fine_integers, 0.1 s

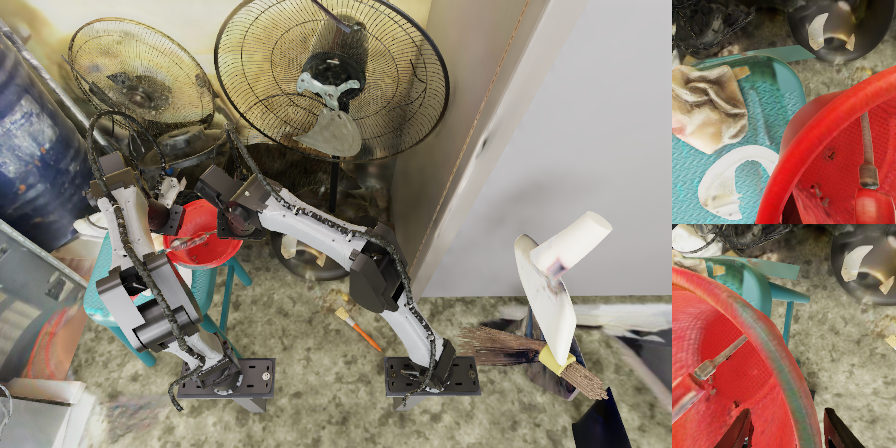R 286 207 614, 29 31 -90, 13 -95 -28, 45. L 303 352 610, 31 -9 -94, -23 -97 2, 5. Camera -171 0 1386, 52 -2 -85, -1 -100 1
28609,20740,61385,-27981,-1261,-4529,4541,30304,35155,60985,30226,-3556,5044,454

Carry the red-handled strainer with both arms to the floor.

28692,20015,60521,-28395,-1250,-4570,4574,30305,35172,60981,30226,-3556,5044,0
